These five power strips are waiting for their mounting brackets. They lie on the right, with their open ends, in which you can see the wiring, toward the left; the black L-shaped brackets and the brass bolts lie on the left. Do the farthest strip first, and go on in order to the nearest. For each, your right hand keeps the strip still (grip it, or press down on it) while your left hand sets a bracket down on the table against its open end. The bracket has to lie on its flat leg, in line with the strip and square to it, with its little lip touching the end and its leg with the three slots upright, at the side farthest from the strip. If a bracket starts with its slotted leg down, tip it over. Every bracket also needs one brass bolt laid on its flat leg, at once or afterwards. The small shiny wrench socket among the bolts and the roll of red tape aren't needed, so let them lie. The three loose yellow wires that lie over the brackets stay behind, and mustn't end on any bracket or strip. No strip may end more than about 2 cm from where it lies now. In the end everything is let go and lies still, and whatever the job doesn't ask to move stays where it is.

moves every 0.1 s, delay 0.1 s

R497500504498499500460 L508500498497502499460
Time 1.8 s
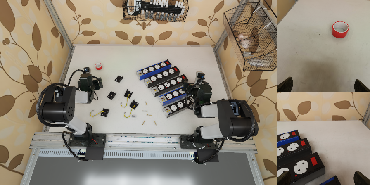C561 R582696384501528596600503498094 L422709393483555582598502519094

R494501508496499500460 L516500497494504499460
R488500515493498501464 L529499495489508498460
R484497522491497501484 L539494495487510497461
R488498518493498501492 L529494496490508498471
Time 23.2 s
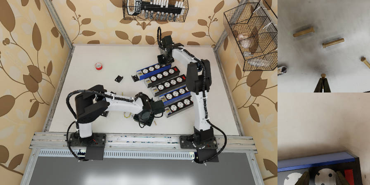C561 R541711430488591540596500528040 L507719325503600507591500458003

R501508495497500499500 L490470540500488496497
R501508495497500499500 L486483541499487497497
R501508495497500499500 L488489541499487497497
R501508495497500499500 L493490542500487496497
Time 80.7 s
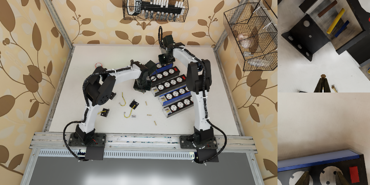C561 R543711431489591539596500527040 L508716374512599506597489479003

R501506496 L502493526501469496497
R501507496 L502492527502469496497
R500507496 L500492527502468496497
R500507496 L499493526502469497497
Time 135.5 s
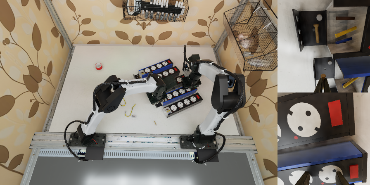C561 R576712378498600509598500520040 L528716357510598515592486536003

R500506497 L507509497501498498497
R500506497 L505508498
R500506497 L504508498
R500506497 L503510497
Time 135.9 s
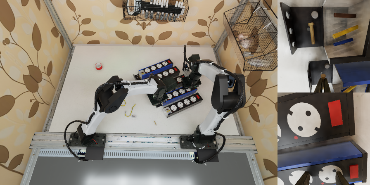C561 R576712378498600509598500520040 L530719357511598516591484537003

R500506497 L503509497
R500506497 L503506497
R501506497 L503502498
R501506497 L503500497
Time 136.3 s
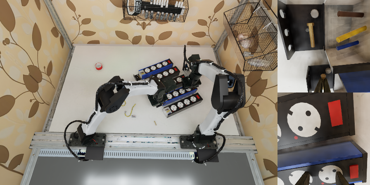C561 R576712378498600509598500520040 L530721357511598516591484537003

R500506497 L502500497
R500506497 L502500497
R500506497 L502500497
R500506497 L502498498
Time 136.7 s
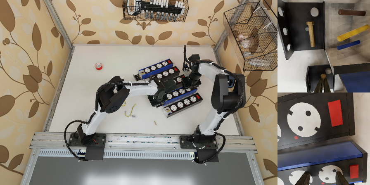C561 R576712378498600509598500520040 L530722357511598516591484538003

R500506497 L501498499
R500506497
R501506497
R500506497 L500498501
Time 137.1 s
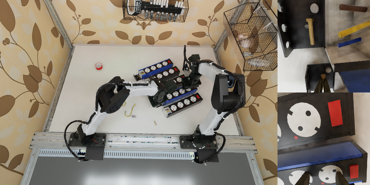C561 R576712378498600509598500520040 L530722356511598516591484538003

R500506497 L500498501
R500506497 L500498501
R500506497 L500498501
R500506497 L500498501
R500506497 L500498501
R500506497 L500498501500500499514
R501506497 L500498500500500499507
R501506497 L500498500
R500506497 L498499498
R500506497 L498499498
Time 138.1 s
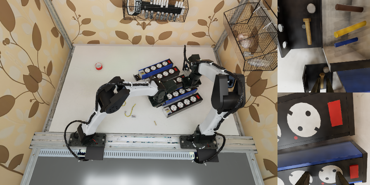C561 R576712378498600509598500520040 L531722356512598516591482538010

R500506497 L498499498
R500506497 L498499498
R500506497 L499490499
R500506497 L500480499
R500503497 L500468499
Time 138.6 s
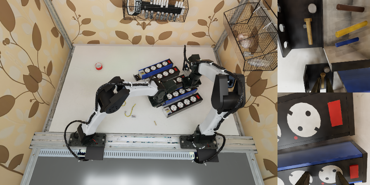C561 R576712378498600509598500520040 L530722356511598516591483538010

R500500497 L504456501
R500494497 L496463504501503498500
R500489497 L486475505501507499500
R500483497 L471489505501513502500
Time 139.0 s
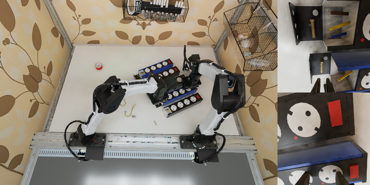C561 R576712378498600509598500520040 L530713356512598516591483537010

R500476499 L460498508500516504500
R500475502 L467499509500516502500
R500471501 L471496510501518500500
R501469498 L473495510502520499500
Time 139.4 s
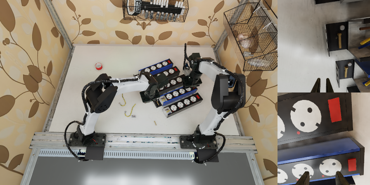C561 R576709377498600506598501520040 L515713357506599513596490527010

R501467498 L472496510502521499500
R503467491501500500500 L470496512503521499500
R505470484500500500500 L469496513503522499500
R506473479499499499500 L471496512503522499500
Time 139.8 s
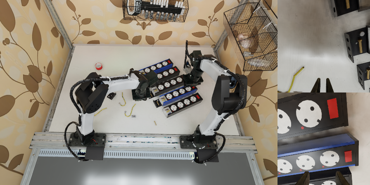C561 R577704376498600505598501520040 L502713359505599512599493511010

R507478475499499499500 L470496512503522499500
R507484472498499499500 L469497513503523499500
R508489470497499499500 L470498512503522499500
R507493471496499499500 L469497513504523499500
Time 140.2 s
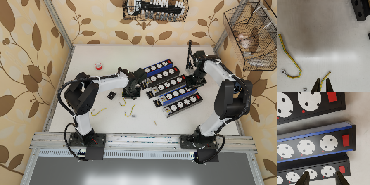C561 R578700370498600503598501520040 L489712361505599511600496493010

R507495473496498499500 L469497513504523499500
R506496476497498499500 L470497513504523499500
R506500479 L469497514505523500500
R504502483499499499500 L472498513505522500500
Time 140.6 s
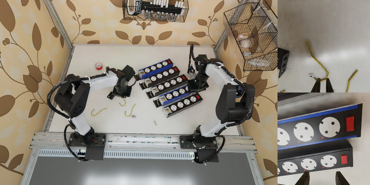C561 R580701362499600498598502521040 L475712364505599511597498476010

R504503488 L475498512505521499500
R502499494 L487498511504516498500
R502499498 L491498511504514498500
R502499500 L493498511504513498500
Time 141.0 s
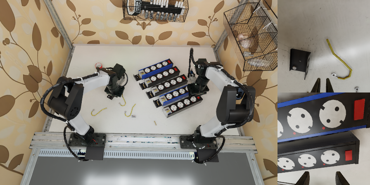C561 R580704358499600495598502521040 L466712365505599512592500462010

R502500500 L491498510504511498500
R502499499 L492498510504510498500
R501498500 L496497510504508497500
R501498500 L497498510503508497500
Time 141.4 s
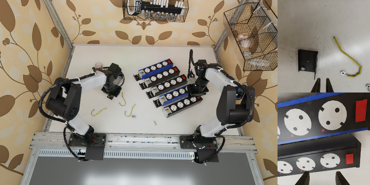C561 R581706358499600496598502521040 L461712366505599512589501454010

R501498500 L497498510503507497500
R501498500 L497498510503506497500
R501498500 L497498510503506498500
R501497500 L500497509504505497500
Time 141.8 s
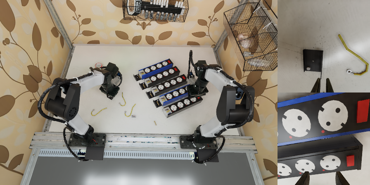C561 R581707358499600496598502521040 L458712367506599512587501450010

R501497499 L502497509503504497500
R501496499 L504497508503503497500
R501496499 L505497509503502497500
R501495499 L505498508503502497500
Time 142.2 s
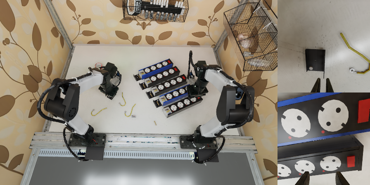C561 R581707358499600497598502521040 L457712367506599513585502448010

R501495498 L505498508503502497500
R501495499 L504498508503501497500
R501496499 L503498506
R500497500 L502498504
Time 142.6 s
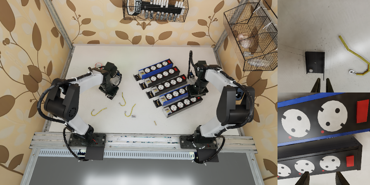C561 R581707358499600498598501521040 L458712368508599514585501447010

L502499503
L501499502
hold
hold
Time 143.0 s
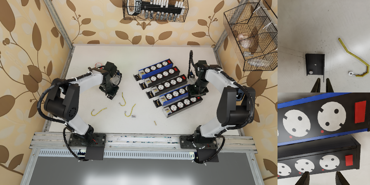C561 R581706358500600498598501522040 L459712369509598515585500447010

hold
R500505499 L500506501500500500511
R500510499 L500511501500500500511
R500510500 L500512500500500500506
R500511501 L499517498
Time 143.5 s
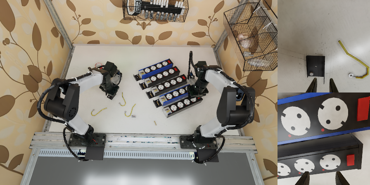C561 R581708357500600497598501522040 L459712370510598517585501447020

R500510504 L499519496497500501500
R500512503 L499520496497500501500
R500512503 L498520495497500502500
R500510503 L498517495497500501500
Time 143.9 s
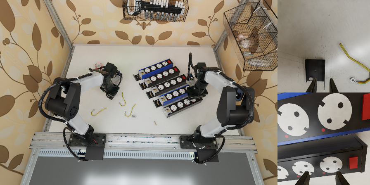C561 R581709357500600497598501522040 L459715370510598518585501447020

R500511503 L498517495497500501500
R500512503 L498518495497500501500
R500513502 L498519494496500502500
R500511502 L498516494496500502500
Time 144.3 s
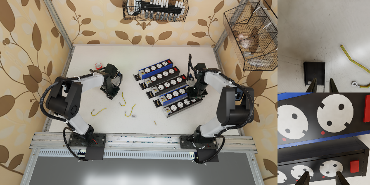C561 R581711357500600498598501522040 L459717370510598518585501447020

R500508502 L498513495497500502500
R500507502 L498510495
R500506501 L498510494497500501500
R500506501 L498510493497500502500
